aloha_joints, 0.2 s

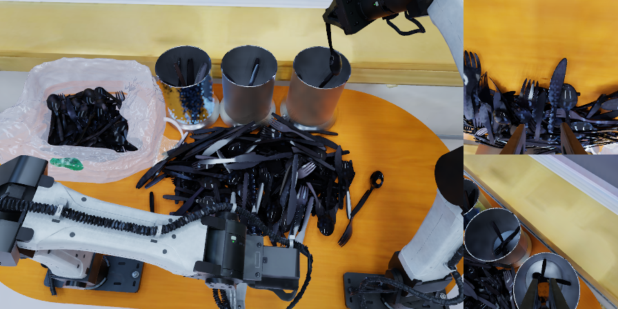R joints 13 107 119 -60 -21 -22, 452 -145 292, 53 49 -69, 68 -73 0, 10. L joints -91 95 66 -58 -20 86, 50 10 68, 34 -6 -94, -5 100 -8, 32. Camera -97 -1 711, 48 5 -87, 7 -100 -2
[-1.593, 1.654, 1.146, -1.007, -0.342, 1.498, 0.34, 0.223, 1.867, 2.074, -1.048, -0.366, -0.383, 0.11]

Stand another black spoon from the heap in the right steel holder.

[-1.595, 1.689, 1.161, -1.076, -0.344, 1.514, 0.35, 0.208, 1.874, 2.077, -0.992, -0.402, -0.367, 0.00]
